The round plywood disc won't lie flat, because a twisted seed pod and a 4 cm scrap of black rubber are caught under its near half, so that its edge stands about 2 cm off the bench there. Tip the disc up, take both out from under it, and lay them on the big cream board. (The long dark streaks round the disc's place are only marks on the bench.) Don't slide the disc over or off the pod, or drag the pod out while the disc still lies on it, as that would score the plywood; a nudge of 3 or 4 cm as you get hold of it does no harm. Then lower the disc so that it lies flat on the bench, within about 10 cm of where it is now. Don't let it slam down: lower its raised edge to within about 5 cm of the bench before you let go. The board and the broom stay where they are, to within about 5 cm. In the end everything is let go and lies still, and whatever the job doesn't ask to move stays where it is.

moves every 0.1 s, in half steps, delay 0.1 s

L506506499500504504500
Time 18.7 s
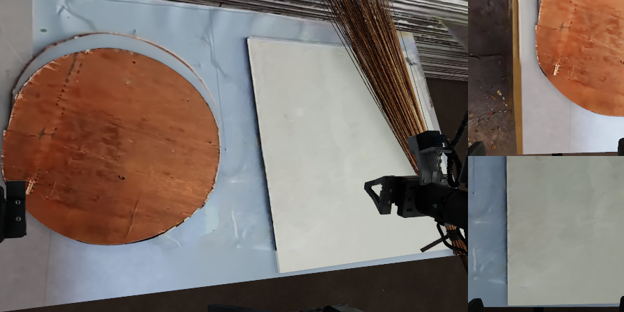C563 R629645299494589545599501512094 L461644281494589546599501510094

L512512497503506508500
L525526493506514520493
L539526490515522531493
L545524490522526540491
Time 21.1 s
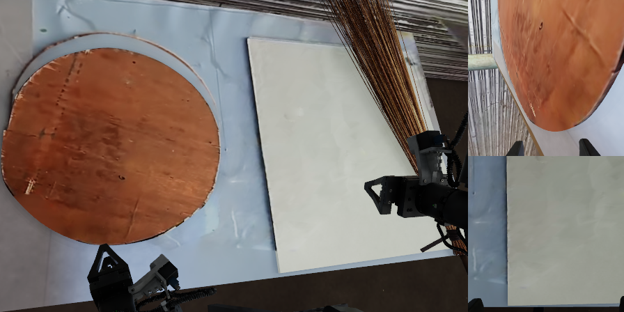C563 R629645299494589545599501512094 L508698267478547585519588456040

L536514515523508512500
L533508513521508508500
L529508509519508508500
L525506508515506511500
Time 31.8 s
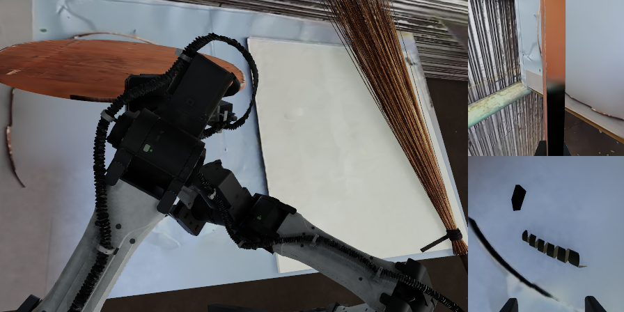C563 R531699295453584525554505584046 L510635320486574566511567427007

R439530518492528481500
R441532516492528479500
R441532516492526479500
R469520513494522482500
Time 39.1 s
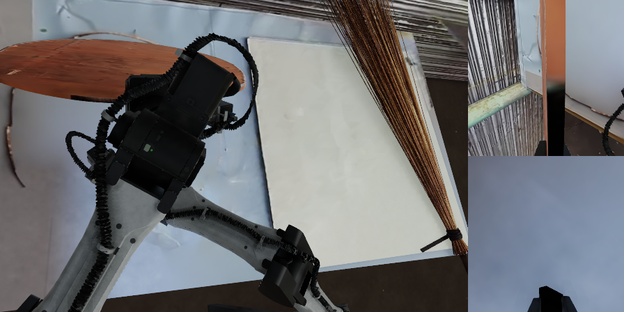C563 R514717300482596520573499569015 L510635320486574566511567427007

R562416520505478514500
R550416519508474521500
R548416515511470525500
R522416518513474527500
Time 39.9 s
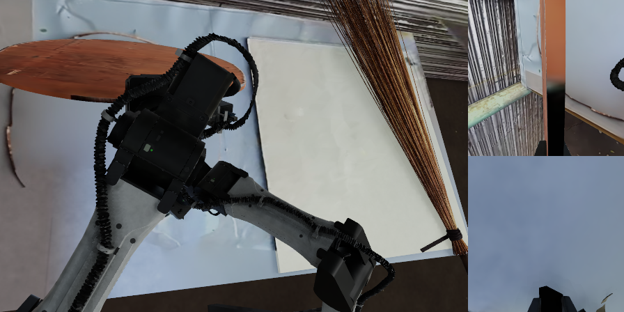C563 R542715302485598512563500578015 L510635320486574566511567427007

R523422526515472527500
R524426524515470527500
R542428518514468525500
R528428521514474525500
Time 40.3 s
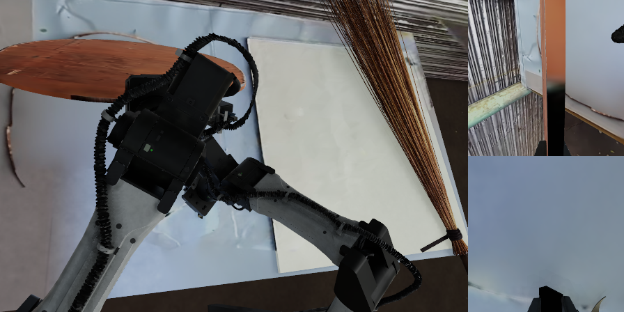C563 R554714304483598510557502582015 L510635320486574566511567427007

R526428524516472525500
R530434521516470525500
R546436518514468523500
R530434521516474523500
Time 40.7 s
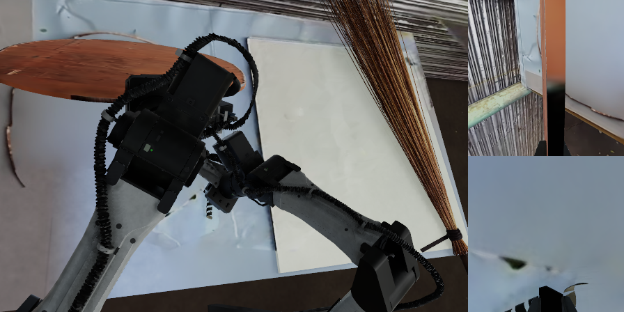C563 R565713305480598507550504586015 L510635320486574566511567427007

R532436521516472523500
R538440514516468521500
R552440513514466521500
R536438517516472519500
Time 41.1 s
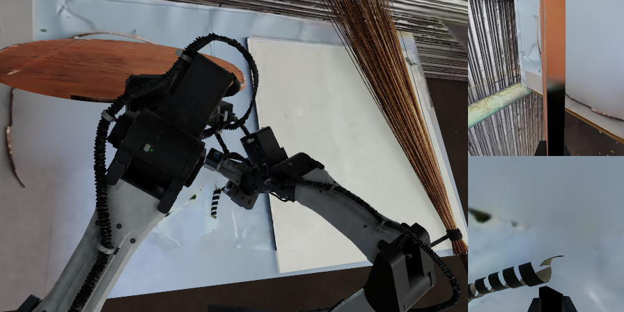C563 R575712308477597506544505590015 L510635320486574566511567427007

R538440514516470519500
R541444508514468519500
R555446505512466517500
R543444506514472517500
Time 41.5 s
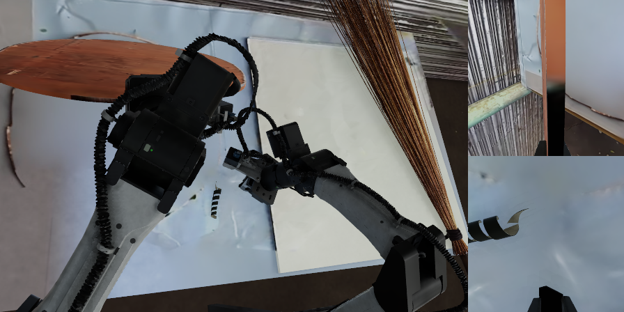C563 R586712311475597504536505593015 L510635320486574566511567427007

R543444506514470517500
R545444504514468517500
R555446505514466515500
R541446508516472515500
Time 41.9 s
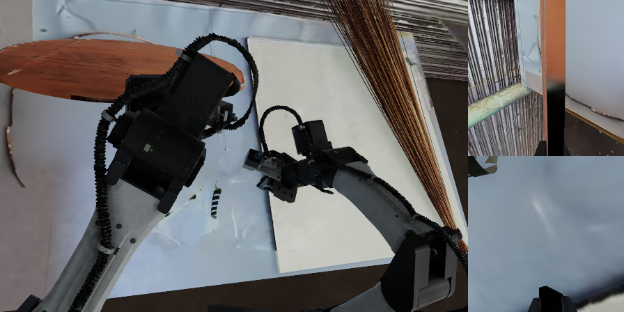C563 R598711312473596501529507595015 L510635320486574566511567427007

R539450510516470515500
R544454514516470515500
R544456516516470515500
R544474520516476515500
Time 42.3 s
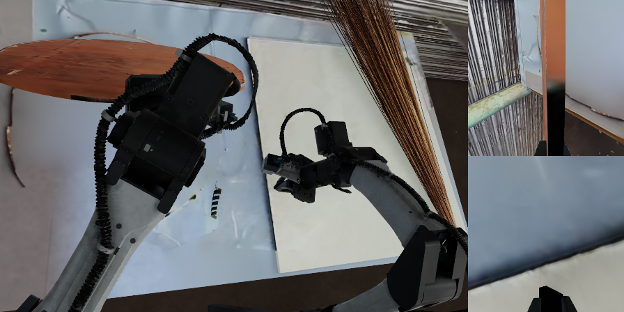C563 R610711312472596500521507597015 L510635320486574566511567427007

R532496519513478513500
R512506515511480513500
R499506514513484513500
R488492517515486513500
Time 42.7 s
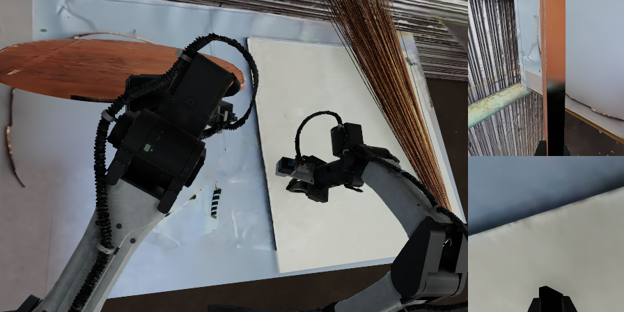C563 R616714312472596497516507598015 L510635320486574566511567427007

R483486516515490513500
R483484516515492511515
R483484516513492511515
R483484516513492511510
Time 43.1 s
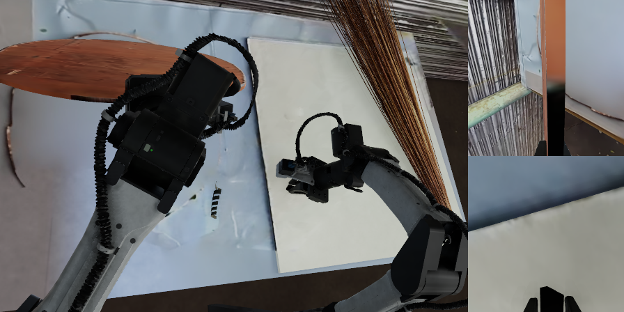C563 R616714312470595497514508599028 L510635320486574566511567427007

R486486517515494509500
R486486519515494509500
R485486516513494509500
R489482511509496507511
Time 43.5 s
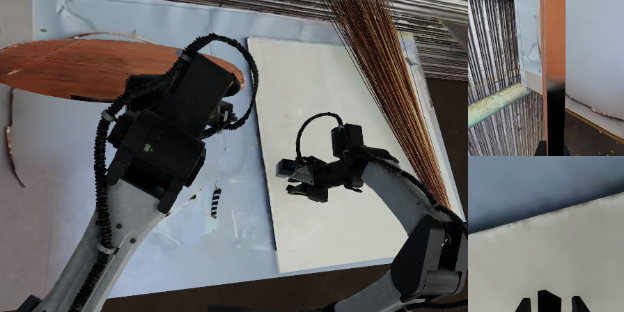C563 R615715314468595500512504599029 L510635320486574566511567427007

R492478505506498503511
R492456501504498504506
R490436501
R468420497504492502500
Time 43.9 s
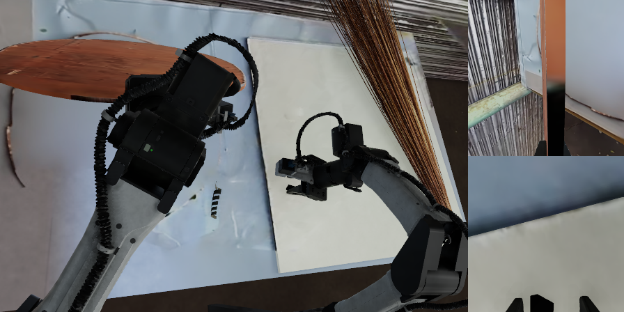C563 R615714314468595500512504599039 L510635320486574566511567427007

R443406498506486501500
R419418492506480499509
R406438483504476500509
R407456479500478498505
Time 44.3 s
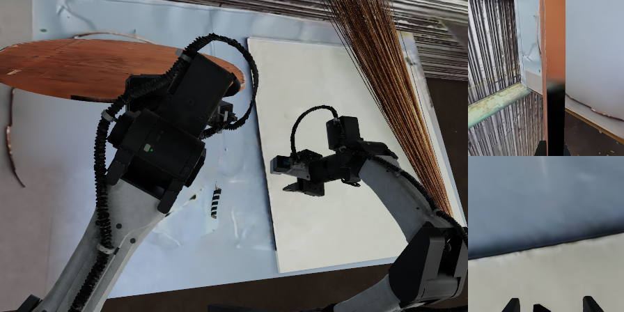C563 R604708314467595499499501600048 L510635320486574566511567427007

R440460486500490498500
R443462494502492498506
R437470492500490496506
R423472490499486494500
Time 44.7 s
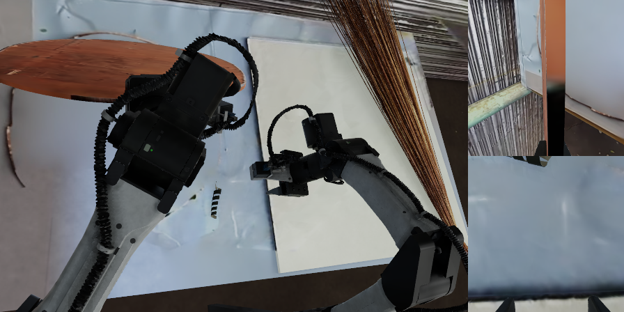C563 R594706312467594497489500599053 L510635320486574566511567427007

R435478490499488494500
R439486488497488492506
R441490488497490490506
R429488491497486490500
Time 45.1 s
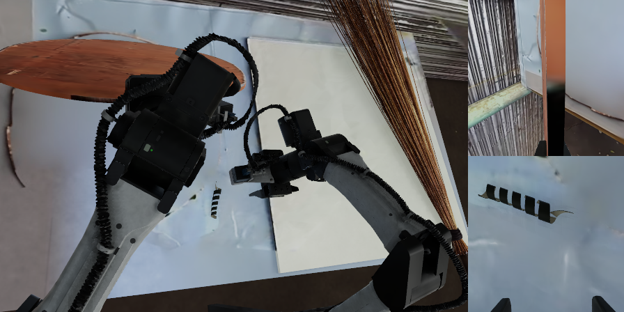C563 R581705310468595494478499597059 L510635320486574566511567427007

R443488490497490492500
R441488490497490492500
R441488488497488490500
R427488491499484490500
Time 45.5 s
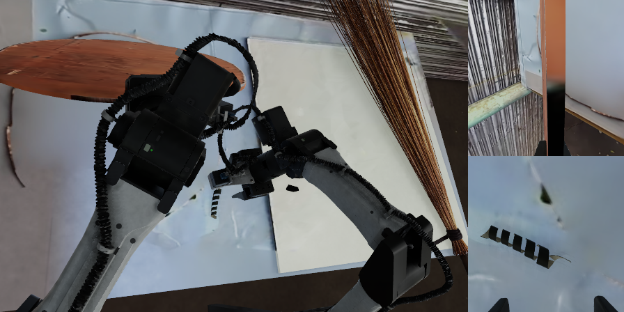C563 R570705309470595491468499595059 L510635320486574566511567427007

R443488488499488490500
R444488483499488490500
R442488486499488488500
R429488489499486488500
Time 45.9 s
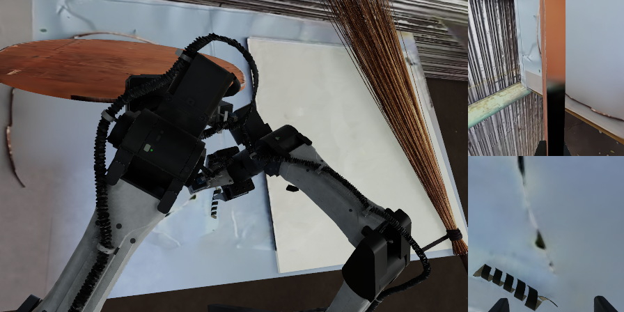C563 R558705308472595488457498590059 L510635320486574566511567427007

R444490487499490490500
R446492479497490488500
R450492481497490488500
R443492488499490488500
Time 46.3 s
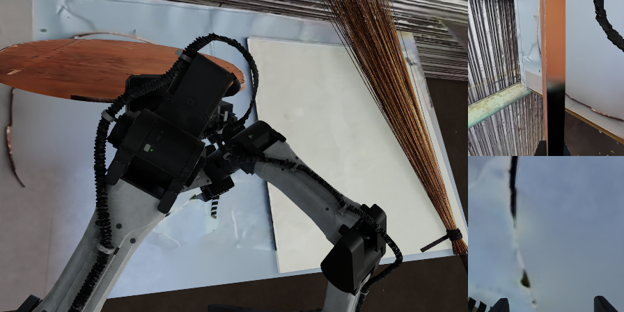C563 R546705307474596487449498586059 L510635320486574566511567427007

R458494484499494488500
R470496481497498488500
R478498484497502488500
R477496492497504490500
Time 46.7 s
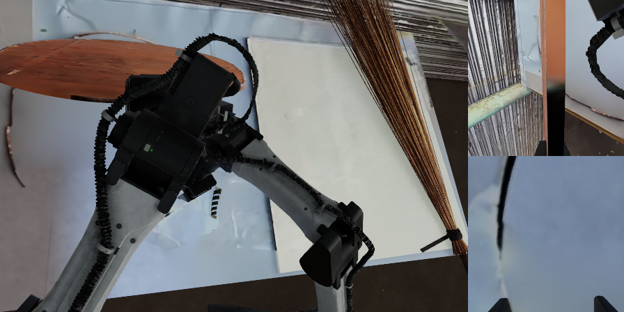C563 R538706305476596485444499583059 L510635320486574566511567427007

R479498490499504490500
R485496489499504490500
R489494489499504490500
R491494491499504492500
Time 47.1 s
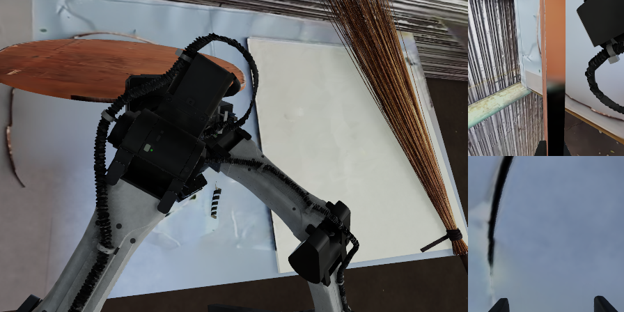C563 R533707305477596485443499582059 L510635320486574566511567427007

R491496491499506492500
R491496491497506492500
R489496493499506492500
R495494492499506492500
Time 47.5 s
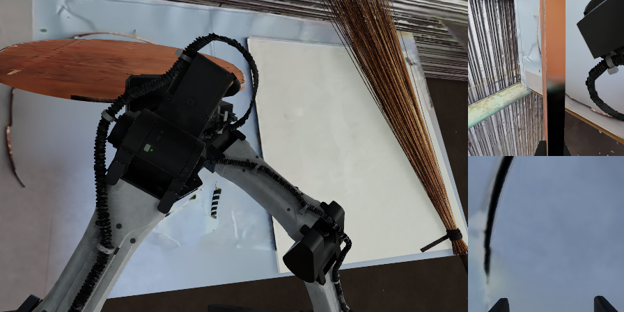C563 R531707305477596485443499582059 L510635320486574566511567427007

R501492492499506492500
R503492492499504492500
R503492494499504492500
R503492494499504492500
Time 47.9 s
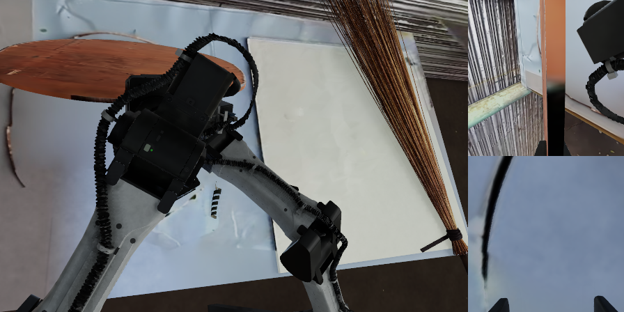C563 R531707304477596485443500582059 L510635320486574566511567427007

R505492493499504492500
R505494493499504494500
R506496495
R504498500
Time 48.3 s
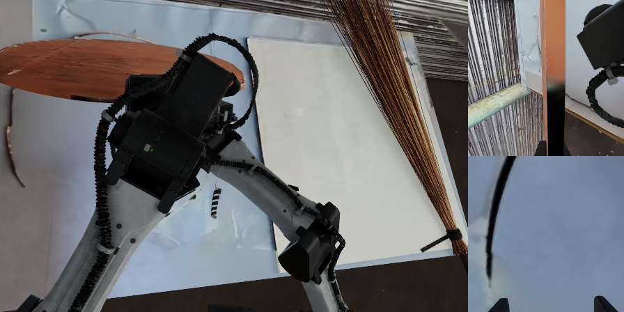C563 R531707303479597484444502583059 L510635320486574566511567427007

hold
R500496502
R498498502
hold
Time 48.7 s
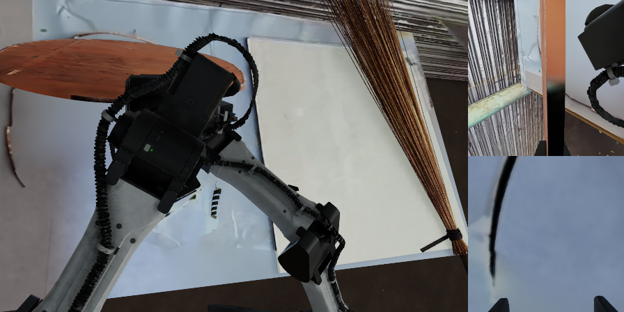C563 R531707303480597484445502583059 L510635320486574566511567427007

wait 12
R500498502500506500500
R504498500500510500500
R512498499500524498500
R520498498498536498500
R526486497500548498500
R522468504506554501500
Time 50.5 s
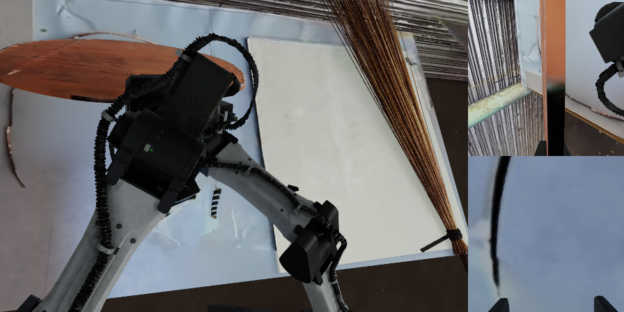C563 R534712301483597482456509589059 L510635320486574566511567427007

R519458508508556503500
R519460512508558503500
R521468512506560501500
R525476510506560499500
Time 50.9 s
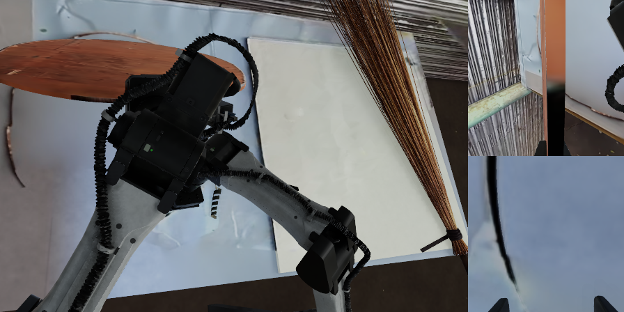C563 R537709300481597488480508598059 L510635320486574566511567427007

R527476511504560500500
R527474513506562499500
R527472513506562499500
R531472513506562499500
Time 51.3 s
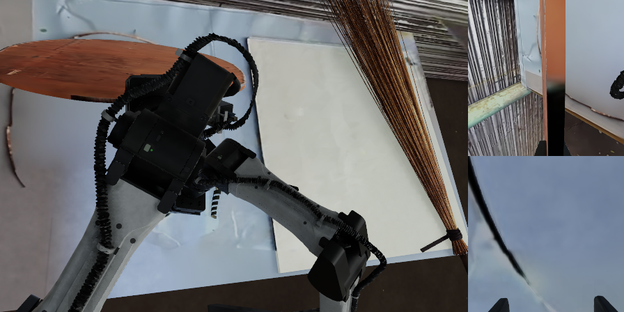C563 R541710298482598492507510599059 L510635320486574566511567427007

R531474513506562499500
R533476513506562499500
R534476515506562499500
R533476513506562499500
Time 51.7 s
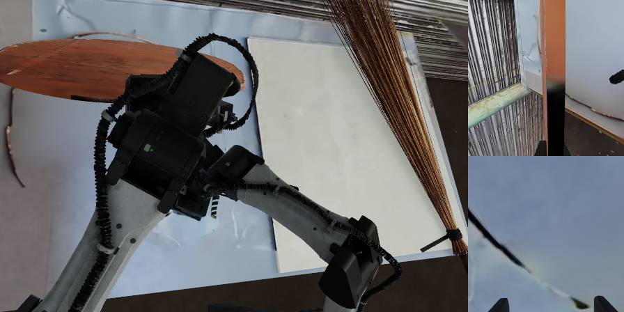C563 R544709297484599495534510593059 L510635320486574566511567427007

R533476513506562499500
R533476513508562499500
R535476513508562497500
R535478513508562497500
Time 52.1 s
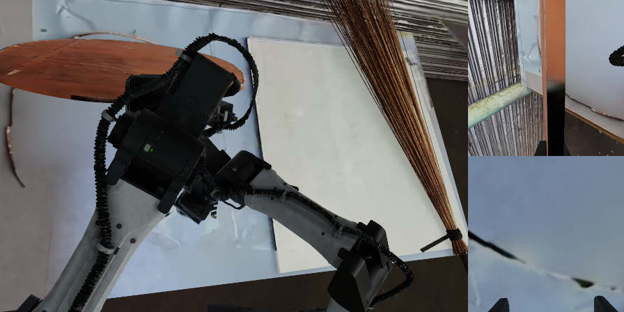C563 R548709297486599499561509578059 L510635320486574566511567427007

R537478512506562497500
R537478510506562497500
R539478510506562497500
R541480508508562497500
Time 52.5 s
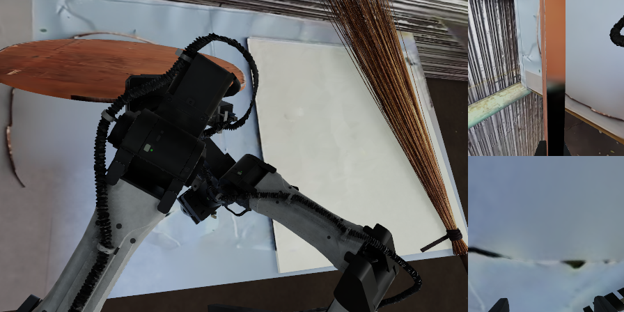C563 R551709297489599501578508562059 L510635320486574566511567427007

R543480508508562495500
R541480508508562495500
R541480510506564495500
R545482506506564495500
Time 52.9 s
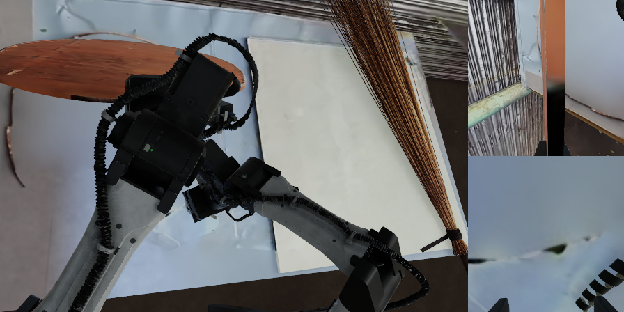C563 R554709297492600504592506538059 L510635320486574566511567427007

R547482505506562495500
R545482504506556495500
R541480504506546495500
R540482502505544493500
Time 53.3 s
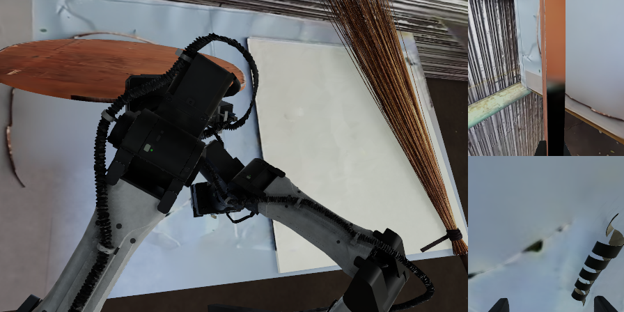C563 R557708297495600505599505513059 L510635320486574566511567427007

R542482500503542492500
R544484498503538492500
R542484498503534492500
R542484496503530492500
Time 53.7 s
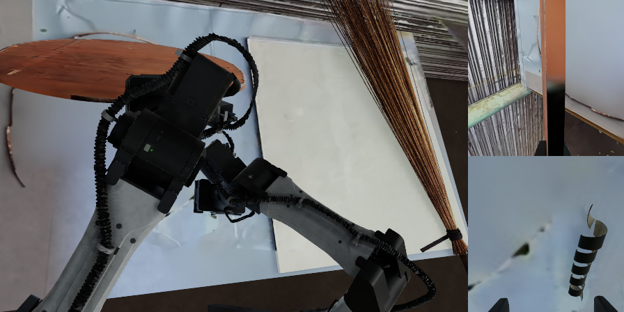C563 R559708297497600506600503497059 L510635320486574566511567427007

R536482496503522494500
R534482497503516494500
R532482499503510494500
R532484499503508494500
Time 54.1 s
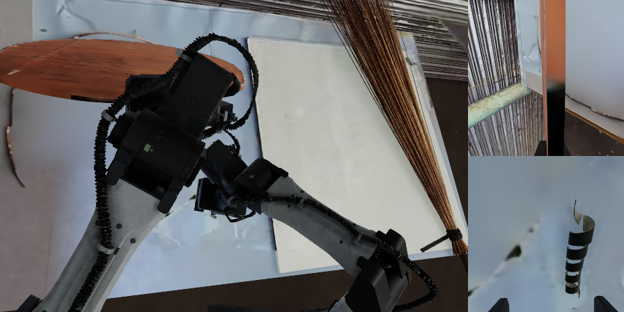C563 R559708297498600506599503490059 L510635320486574566511567427007

R530484499503506494500
R530484499503506494500
R524486498504504496500
R516492498
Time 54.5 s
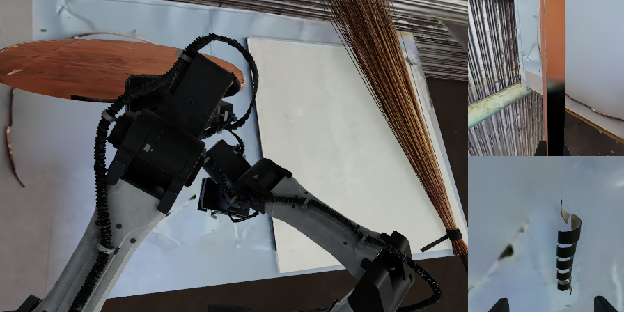C563 R562706297499600507599502488059 L510635320486574566511567427007

R508498499
hold
hold
hold
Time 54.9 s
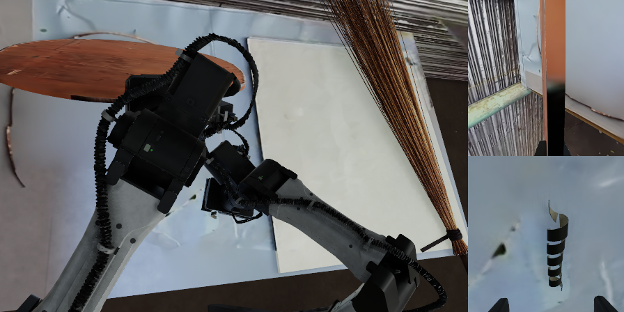C563 R564706297500600507599501487059 L510635320486574566511567427007

hold
R505516510500502500500
R510528517
R508528517
R502534518500502500500
R494538517
R493544515
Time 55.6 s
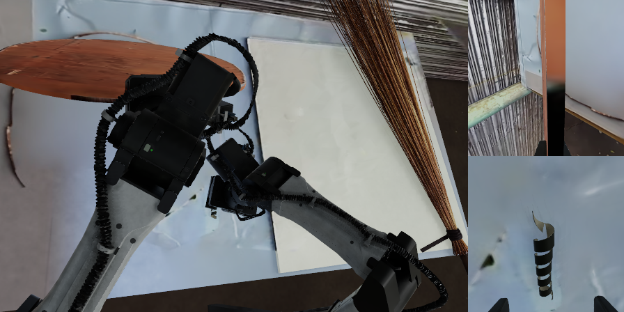C563 R566707299501600507599501484059 L510635320486574566511567427007

R495550513
R495548513
R493544511
R493544511
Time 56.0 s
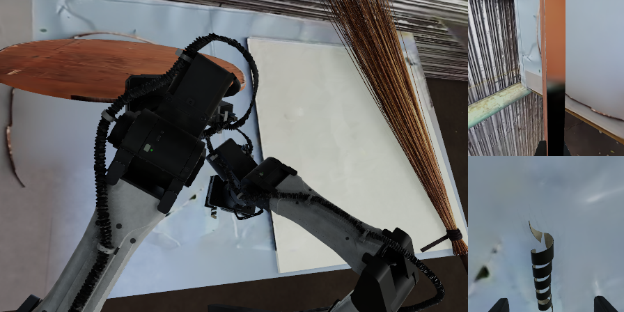C563 R566711300501600507599500483059 L510635320486574566511567427007

R493544509
R493542507
R493536507
R493532507
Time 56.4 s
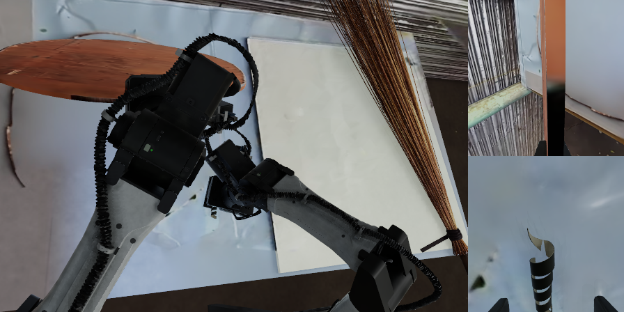C563 R566713300501600507599501483059 L510635320486574566511567427007

R493530507
R494530505
R494528505500496500495
R494528505500496498495
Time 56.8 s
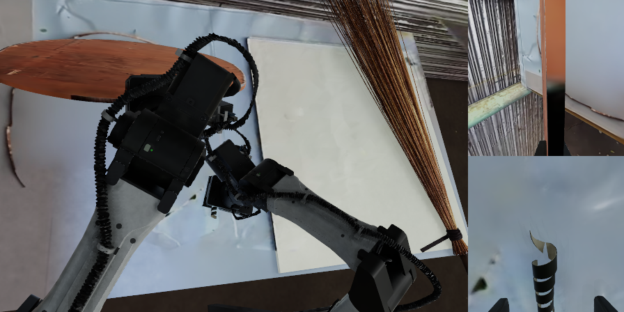C563 R566714300500600508599501483057 L510635320486574566511567427007

R496524502500498498490
R494514503500498500490
R494502503500498502490
R496498500500498502490
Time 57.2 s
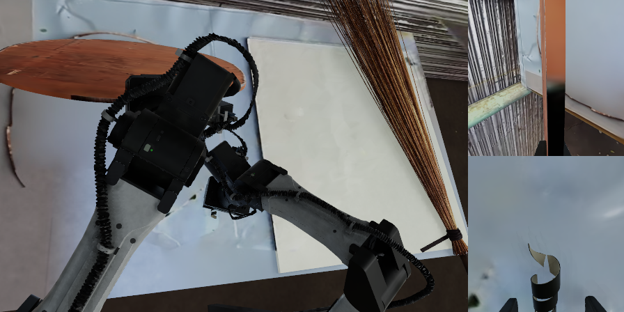C563 R566717301501600507599500483044 L510635320486574566511567427007

R498498500500498500492
hold
hold
hold
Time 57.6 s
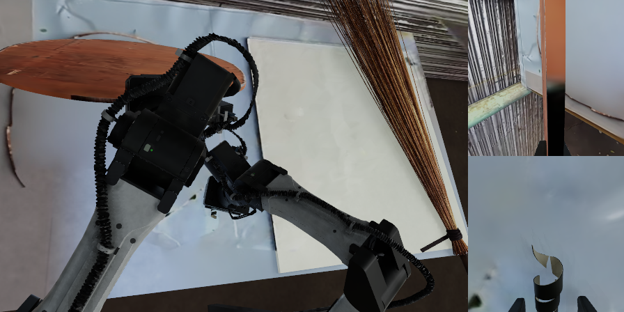C563 R566717301501600508599500484035 L510635320486574566511567427007

hold
R500498498500500500495
R500498498500500500495
R500498498500500500490
R500498500500500500490
R500498500500500500490
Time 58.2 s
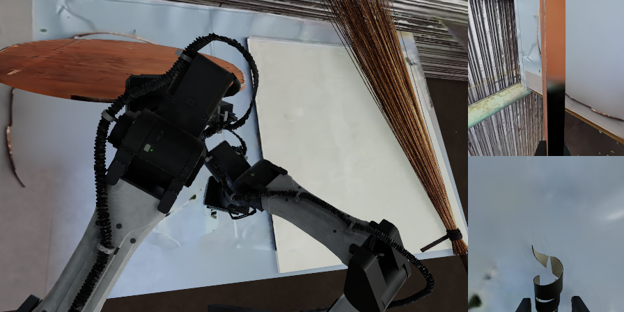C563 R566717301501600508599500484024 L510635320486574566511567427007

R500498500500500500490
R500500500500500500490
R500500500500500500493
R500500500500500500495
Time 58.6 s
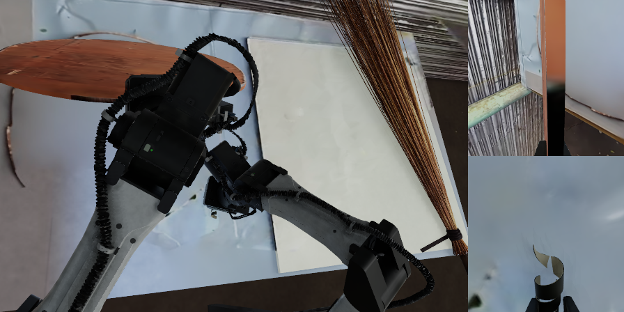C563 R566717301501600508599500484017 L510635320486574566511567427007

R500500500500500500495
R500498500500500500505
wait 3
R504488500500500500507 L500500500500500500507
R506478499
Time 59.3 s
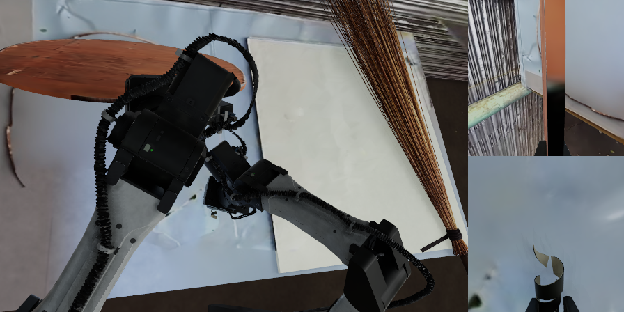C563 R566717301501600508599500484017 L510635320486574566511567427007

R518454496
R530430495
R556424495
R574424497504500504500
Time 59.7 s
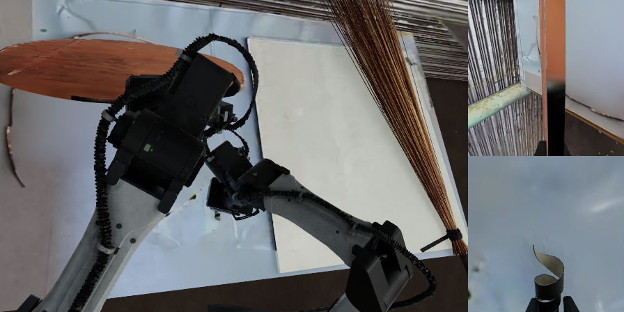C563 R569713300503600506599498484017 L510635320487574566511567427008

R572442495
R581468482 L499504494502498502500
R584486478 L501510488504500502500
R592488477 L500512482508498501500
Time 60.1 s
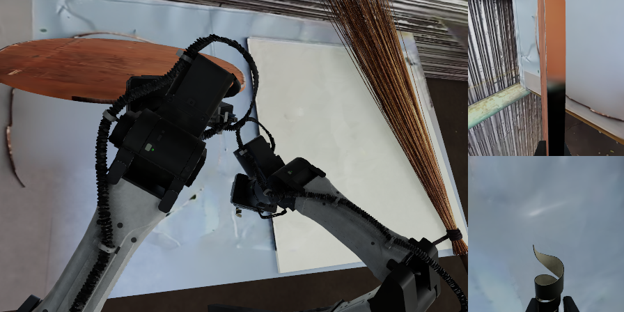C563 R581707300502600507599499483017 L511638320486575565510566426009

R563484486 L496496482510498501500
R557480490505496506500 L495498468516496500507
R561484490505496506500 L496510456522496500500
R579486484503496506500 L498520444526496499500
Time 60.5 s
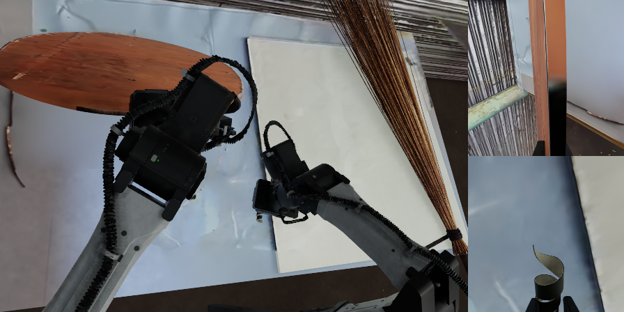C563 R594707297504600505599497483017 L513645316486574566507567426011

R556486495505498508500 L494494464528494497500
R552486495507494507500 L495488468534492497507
R555488491505492508500 L496496460536492496500
R571490487505494508500 L499510450540492496500
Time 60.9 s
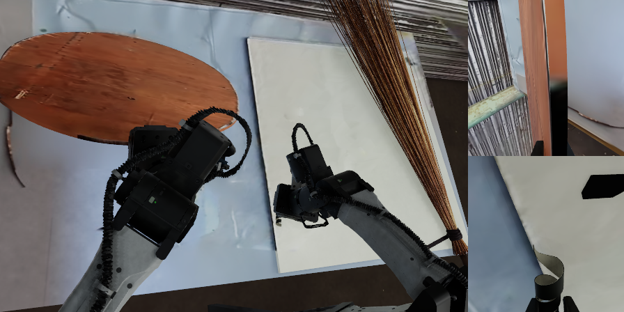C563 R605706296504600505598497483017 L514655308485570570504571430012

R552488495505496508500 L497484466536492494500
R546490493505494508500 L495480472539492492500
R549494491505492508500 L495486474543490492500
R565496488505494508500 L498500464548490493500
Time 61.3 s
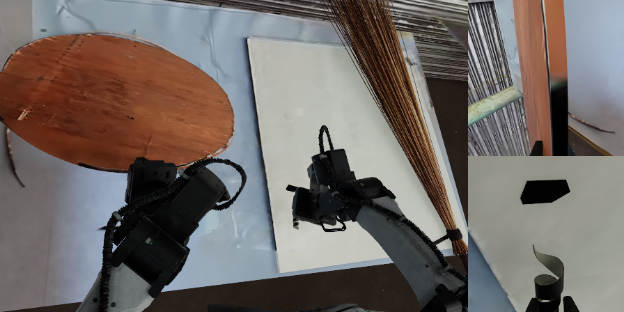C563 R618706294504600504598497481017 L515666299484563576500577436013

R548492493507494507500 L498478478541490492500
R530500499509492507500 L496478484543490490500
R524510500509492507500 L496486484545490490500
R530520497507494507500 L498502476549490491500
